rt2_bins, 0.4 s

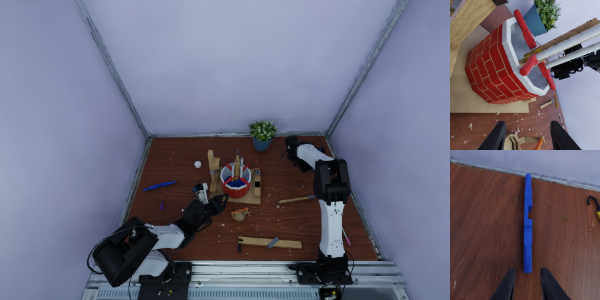R 475 -377 49, 15 -69 -71, -98 -21 1, 30. L 267 81 112, 73 -63 -28, -15 -54 83, 50. Camera -104 50 895, 64 3 -77, 1 -100 -3

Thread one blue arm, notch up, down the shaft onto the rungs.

0 131 120 115 129 125 128 169 128 128 128 128 128 128 118
